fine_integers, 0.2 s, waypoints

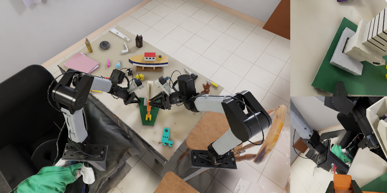R 217 -4 148, -13 97 -23, 81 -3 -58, 23. L 294 66 25, -1 -76 -65, -87 -31 38, 0. Camera -189 0 857, 53 3 -85, 5 -100 -1
21724,-372,14799,-15804,-9313,-5674,2292,29380,6556,2500,20119,-11785,5377,0

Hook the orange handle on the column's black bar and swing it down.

21990,-304,15275,-15710,-9333,-5733,0,28913,6848,1450,20470,-11769,4858,0
